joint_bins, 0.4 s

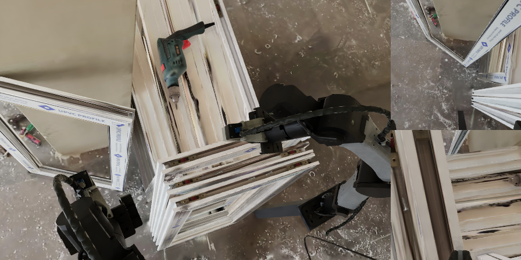R joints 44 112 136 -88 -6 -29, 295 -6 904, 23 37 -90, 95 -30 12, 5. L joints 12 76 98 -83 6 10, 276 350 921, 50 -1 -86, 0 -100 1, 93. Camera 225 317 1612, 17 -30 -94, -43 -88 21

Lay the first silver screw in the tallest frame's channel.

128 129 128 128 128 127 6 128 128 128 128 128 128 255
